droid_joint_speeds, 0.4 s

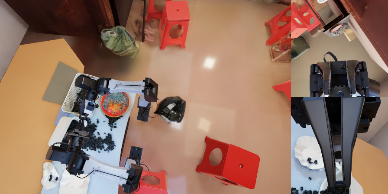R joints 6 77 72 -31 -70 -67, 300 -11 334, 19 96 -20, 85 -6 52, 22. L joints -7 79 86 -53 63 -99, 292 16 350, 21 -92 -34, 81 -3 58, 9. Camera -53 49 1115, 5 -29 -96, -98 -19 0

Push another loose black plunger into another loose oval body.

[0.01, 0.00, -0.01, 0.00, 0.00, 0.00, 1.00, 0.01, -0.01, 0.01, -0.07, -0.01, 0.05, 0.77]
